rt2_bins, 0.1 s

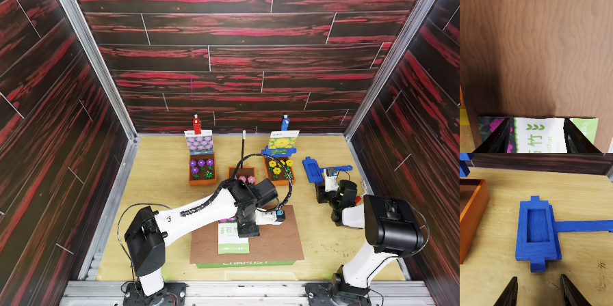R 407 -344 47, 86 5 -50, 8 -100 4, 46. L 180 -12 149, 4 -17 -99, -100 -4 -4, 58. Camera -116 53 914, 63 0 -78, 0 -100 0

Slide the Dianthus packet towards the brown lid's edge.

0 131 128 124 128 128 128 132 129 128 123 131 130 128 99
